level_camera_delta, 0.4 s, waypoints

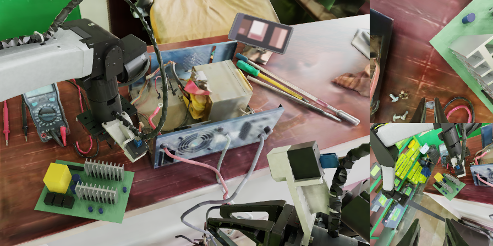R 86 335 112, -82 36 44, 57 53 63, 34. L -90 542 342, 8 99 -11, -75 -1 -66, 13. Camera 573, 10 80 60, 99 -12 0

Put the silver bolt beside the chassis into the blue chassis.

R500500500500500500501 L501491500501500499496
